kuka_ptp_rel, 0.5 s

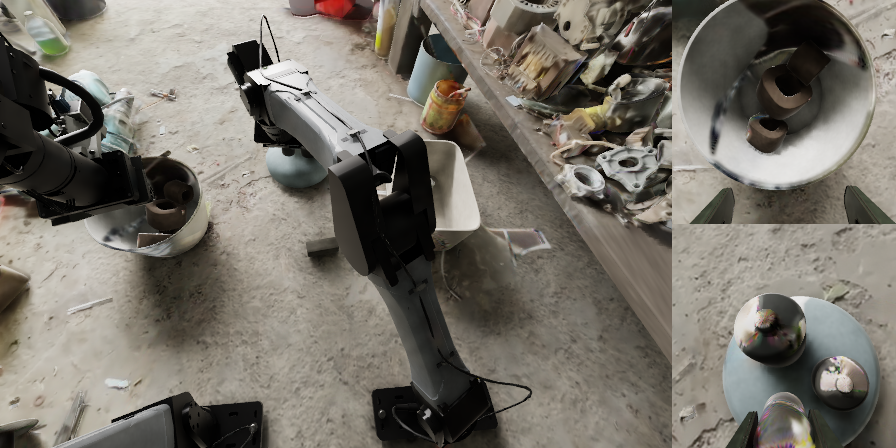R joints 28 140 130 -52 17 31, 537 43 106, 54 -5 -84, -12 -99 -2, 32. L joints 16 84 78 -62 0 0, 320 278 197, 36 10 -93, 27 -96 0, 70. Camera 60 -10 557, 48 -8 -87, -8 -100 4

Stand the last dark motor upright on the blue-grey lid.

R: PTP_REL {A1 -0.01, A2 0.02, A3 -3.14, A4 3.08, A5 -0.01, A6 -0.01}
R: GRIP(0.0)
L: GRIP(70.3)
